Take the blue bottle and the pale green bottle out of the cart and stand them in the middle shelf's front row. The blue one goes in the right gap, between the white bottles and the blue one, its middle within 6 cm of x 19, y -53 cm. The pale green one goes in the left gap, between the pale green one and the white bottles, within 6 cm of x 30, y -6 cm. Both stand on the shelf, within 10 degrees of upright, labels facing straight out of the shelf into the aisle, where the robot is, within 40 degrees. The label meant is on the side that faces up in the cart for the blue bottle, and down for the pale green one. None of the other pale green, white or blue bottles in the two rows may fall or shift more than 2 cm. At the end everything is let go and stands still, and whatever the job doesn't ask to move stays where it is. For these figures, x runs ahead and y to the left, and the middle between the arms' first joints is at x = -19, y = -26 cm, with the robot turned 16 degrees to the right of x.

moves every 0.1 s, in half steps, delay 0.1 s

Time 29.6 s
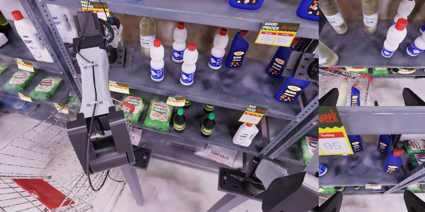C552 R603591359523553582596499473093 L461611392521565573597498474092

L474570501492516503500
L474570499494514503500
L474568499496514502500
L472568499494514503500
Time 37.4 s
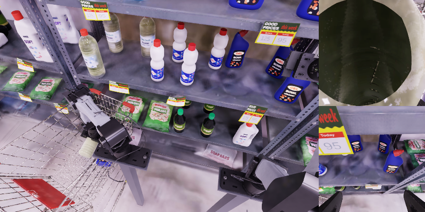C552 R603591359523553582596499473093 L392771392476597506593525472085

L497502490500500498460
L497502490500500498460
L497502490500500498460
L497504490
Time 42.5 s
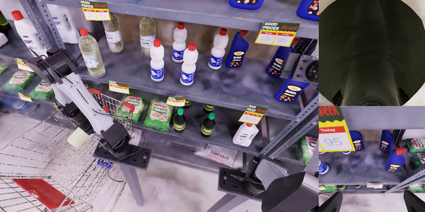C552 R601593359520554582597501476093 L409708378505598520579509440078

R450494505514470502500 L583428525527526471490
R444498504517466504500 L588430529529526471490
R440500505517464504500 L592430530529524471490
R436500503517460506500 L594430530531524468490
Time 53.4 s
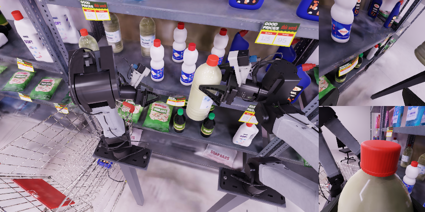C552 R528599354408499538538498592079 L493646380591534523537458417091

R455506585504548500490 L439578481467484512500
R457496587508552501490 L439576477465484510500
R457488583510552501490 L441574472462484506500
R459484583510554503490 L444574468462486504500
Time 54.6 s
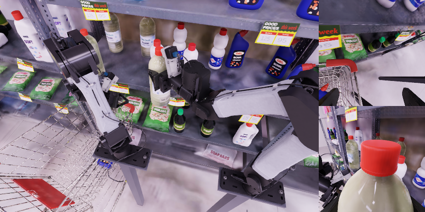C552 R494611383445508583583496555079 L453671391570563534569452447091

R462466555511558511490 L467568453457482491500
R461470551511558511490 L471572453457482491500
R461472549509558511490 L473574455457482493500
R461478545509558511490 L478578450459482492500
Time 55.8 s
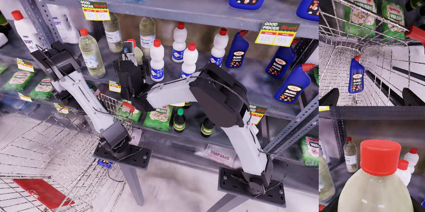C552 R472614400499501600600496501079 L421701395545585527589462475091

R505472493505504506490 L531610412464500506500
R503472494505502506490 L536610407464502506500
R501474494505502506490 L547610400462506506500
R500476496 L560586403465504496500
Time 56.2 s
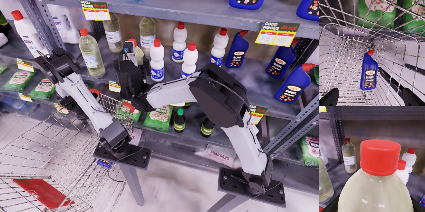C552 R473614400501500600600496499079 L414714393530592523594475477091

R500480496 L567586398463508496500
R502484498 L569592400466510498500
R502488500 L576580401467508494500
R502490500 L580586391465510494500
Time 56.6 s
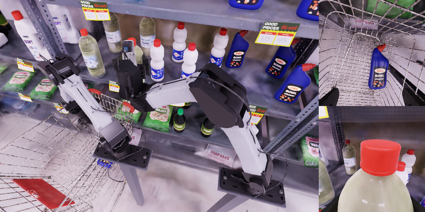C552 R472612400501499600600497499079 L411725391520596518596484476091

R502490500 L575590391468512500500
R502490500 L580578391467510494500
R502490500 L590556389466508484500
R502490500 L585556392468510487500
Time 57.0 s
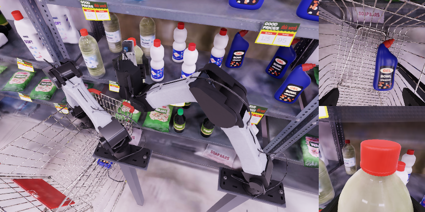C552 R472612400501499600600497499079 L410733389512598514596492473091

R502490500 L578554401471508491500
R502490500 L585566392469510491500
R502490500 L587554394468508485500
R502492500 L587554392468508485500
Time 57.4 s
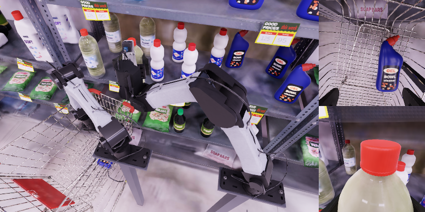C552 R472612400501499600600497499079 L410738388506599512596498471091

R502492500 L583554394470508487500
R502492500 L583556396473508489500
R502492500 L583552396470508487500
R502492500 L583546396470506487500
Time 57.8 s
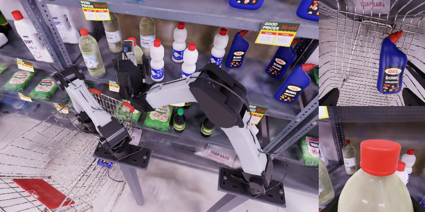C552 R472612400501499600600497499079 L410743386502599510595501469091

R502494500 L581542398472506487500
L580540401472506487500
L581542396470506485500
L581540396472506485500
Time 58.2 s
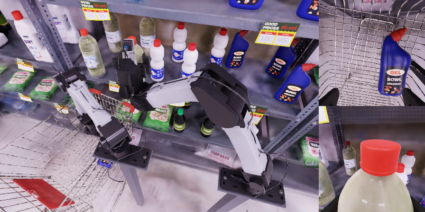C552 R473611400501499600600498499079 L411746385499600509594504467091

R500504500 L580534401472504483500
R500504500 L576528405474504483500
R500504500 L576524407474504481500
L578524407474504481500
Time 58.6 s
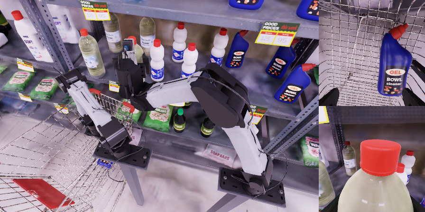C552 R473611400501499600600498499079 L411748383497600508594505466091

R500504500 L576524409476504481500
L576524409476502481500
L571520416478502482500
R500504500 L552510438483502488500
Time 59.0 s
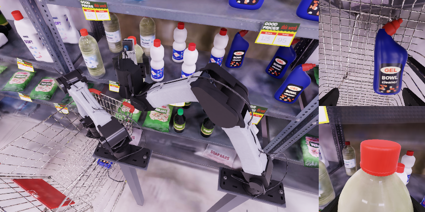C552 R473611400501499600600498499079 L415750379501600504594501465091

L529504467491502493500
L507498491
hold
R500504500
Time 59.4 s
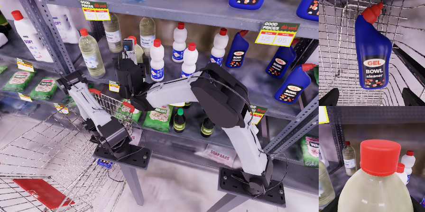C552 R473611400501499600600498499079 L420751373505600498593494464091

hold
R499504506 L502510500
R497504510 L502520498500498502500
R491506529 L509548489500498504500
R485510548498500496490 L509572487503496508500
R482514554 L505572491503496510500
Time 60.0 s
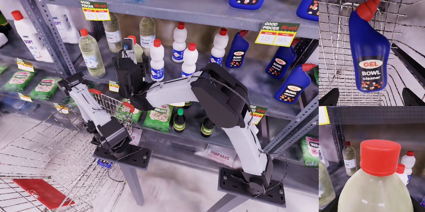C552 R472609400501499600600499499079 L422756371505600497593495464091

R476536575497498494490 L502564496503496506500
R470566590493498489490 L494556505503496506500
R466582574490496485490 L489540511503496506500
R464584574490494485490 L493538507502496504500
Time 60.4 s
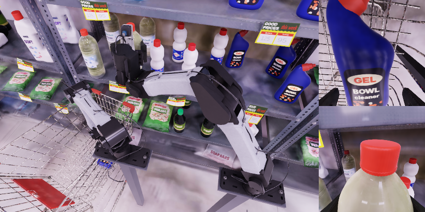C552 R471604410503497600600502497079 L423766369503600498593497464091

R462572579491494487490 L493542509
R463554566495492492490 L495536507
R469546562496494496490 L496534504
R475546563495496494490 L500534502
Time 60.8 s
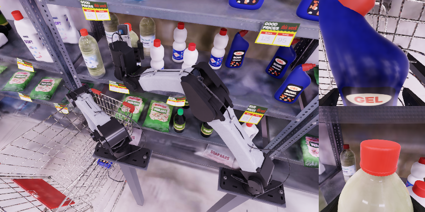C552 R467609420502500600600497498079 L422772370501600498593499464091

R475552563495496494490 L502532502
R479562561495496494490 L502526502
R483574550495498492490 L500516504
R484582540493498493490 L500510504
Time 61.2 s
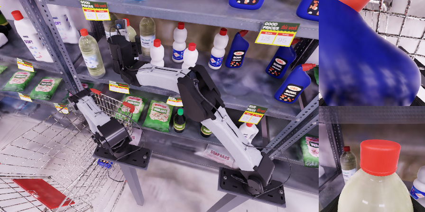C552 R464609427502499600600497498079 L422776369500600499593499464091

R487586528493498493490 L499506506502496500460
R488584519495496494490 L499506506502496500460
R492582515496496496490 L500506504502496500460
R493582513496498496490 L500506504502496500460
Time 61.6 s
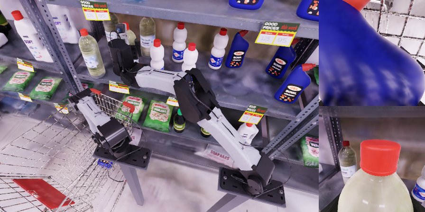C552 R463615430502500600600496498079 L422777369500600499593500464087

R497590512495498494490 L502506504502496498460
R497606512493498491490 L502506502
R497616512491498489490 L500498502
R497622512486498485490 L500492502
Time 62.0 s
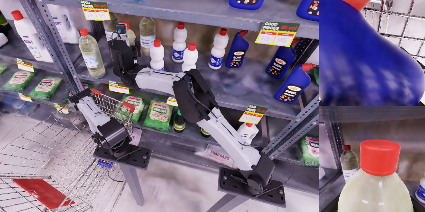C552 R463614430501496600600501499079 L422777369500600498594499465087

R497616512486498485490 L498474500
R499604510488498485490 L494456503
R499594510489498487490 L490428501
R499590510489498489490 L481408510
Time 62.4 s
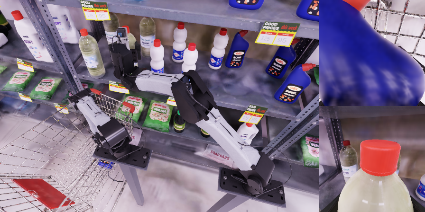C552 R463618430501498600600499499079 L423775368500600498594499465087

R499586510491498489490 L477406511
R499586510491498489490 L471418515506500501490
R499582508491498489490 L470428519506500503490
R501564506491500491490 L468434524507500505490
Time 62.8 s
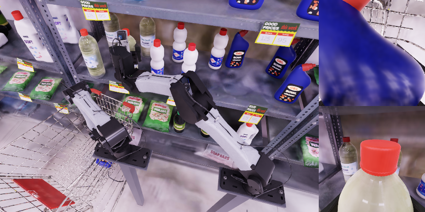C552 R462623431501499600600497499079 L423765366502600496594497466087

R502530504496500496490 L467440526509502505490
R502520504 L465446526509502505490
R502520502 L465450526509502505490
R502520502 L467450526509500505490
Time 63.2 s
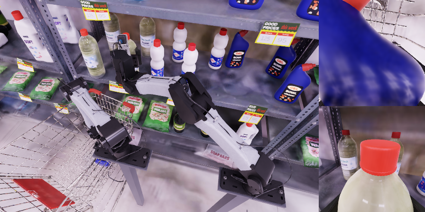C552 R462626431500500600600496500079 L423760366502600496594496466087

R502520502 L469450526509500505490
R502518502 L466450524509500505490
R502518502 L466456524509500505490
R502518502 L467462526509502505490
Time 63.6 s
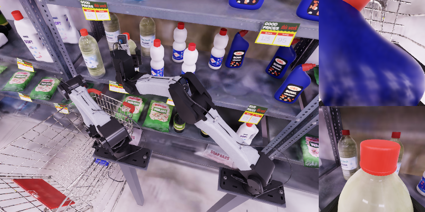C552 R462626431500500600600496500079 L422757366502600496594496466087

R502518502 L471466525509502505490
R502518502 L473468525509502505490
R502516502 L471468525509502505490
R502516500 L471468527509502505490
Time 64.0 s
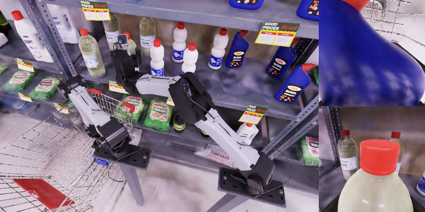C552 R462626431500500600600496500079 L422756366503600496594496466087

R500516500 L471472527509500505490
R500516500 L476480523507500505490
R500516500 L489490511
R500516500
